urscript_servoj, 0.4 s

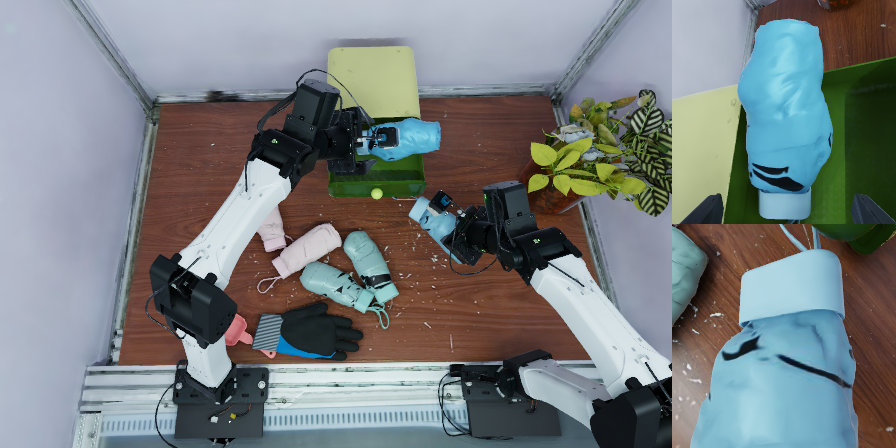R joints 16 74 54 -40 -12 -33, 291 -183 140, 40 33 -85, 76 -64 11, 45. L joints -29 113 110 -39 22 59, 437 -11 263, 42 -67 -62, -86 -6 -51, 68. Camera 15 45 927, 35 1 -93, -1 -100 -2
servoj([0.2843, 1.2848, 0.9370, -0.7026, -0.2132, -0.5725]) # right
rq_move(125) # right
servoj([-0.5131, 1.9683, 1.9174, -0.6856, 0.3825, 1.0373]) # left
rq_move(56) # left

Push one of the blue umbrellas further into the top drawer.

servoj([0.0095, 1.4847, 1.4333, -1.2109, -0.4243, -1.3030]) # right
rq_move(205) # right
servoj([-0.5123, 1.9665, 1.9127, -0.6830, 0.3799, 1.0312]) # left
rq_move(52) # left
